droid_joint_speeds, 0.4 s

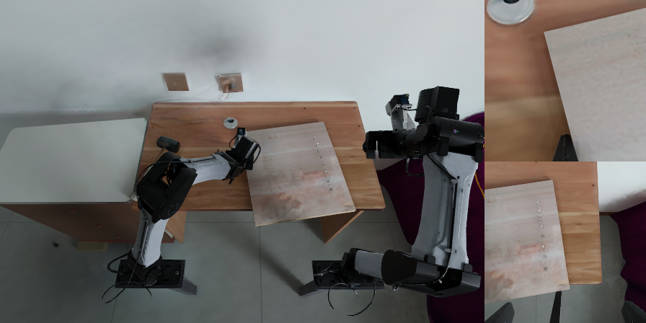R joints -13 76 98 -83 -5 -12, 277 -357 308, 48 -1 -88, 0 -100 1, 95. L joints -41 123 75 -6 -21 -27, 427 25 14, 66 -8 -75, -12 -99 0, 0. Camera -106 3 905, 49 2 -87, 1 -100 -2

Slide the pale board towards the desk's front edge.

[0.00, 0.00, 0.00, 0.00, 0.00, 0.00, 0.00, -0.04, 0.14, 0.21, -0.05, 0.02, 0.03, 1.00]
